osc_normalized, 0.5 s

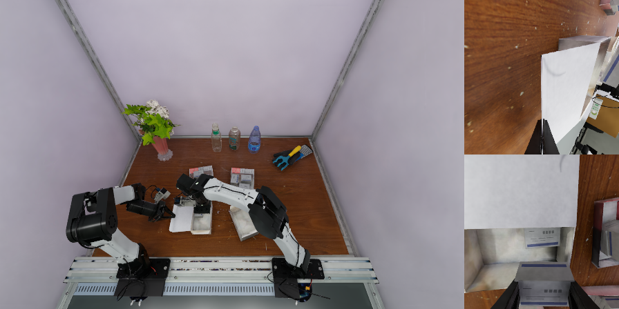R 233 86 91, 15 11 -98, 99 3 15, 48. L 206 231 48, -1 -77 -64, 1 -64 77, 1. Camera -120 -47 889, 64 0 -77, 0 -100 0

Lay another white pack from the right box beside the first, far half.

[0.005, -0.038, -0.187, -0.109, 0.026, -0.025, 0.03, 0.000, 0.000, 0.000, 0.000, 0.000, 0.000, 1.00]
